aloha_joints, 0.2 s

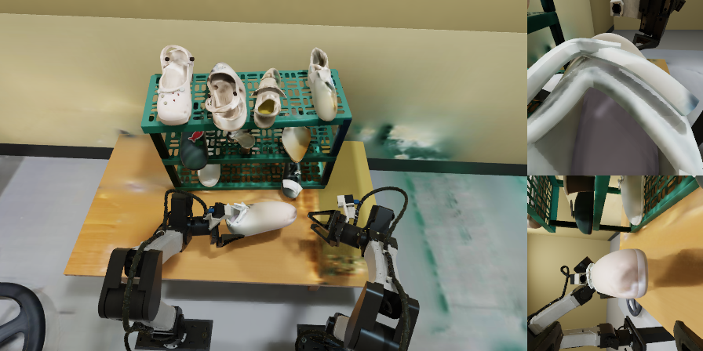R joints -19 79 43 -28 -79 17, 290 -157 192, 41 90 -18, 7 -23 -97, 93. L joints -1 89 35 10 72 45, 297 64 140, 20 -95 -22, -98 -20 -4, 79. Camera -89 -14 998, 55 1 -83, 4 -100 2
[-0.019, 1.556, 0.614, 0.173, 1.257, 0.790, 0.85, -0.338, 1.384, 0.744, -0.482, -1.372, 0.298, 1.00]

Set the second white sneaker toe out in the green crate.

[-0.018, 1.557, 0.638, 0.143, 1.325, 0.807, 0.41, -0.338, 1.384, 0.744, -0.482, -1.372, 0.298, 1.00]
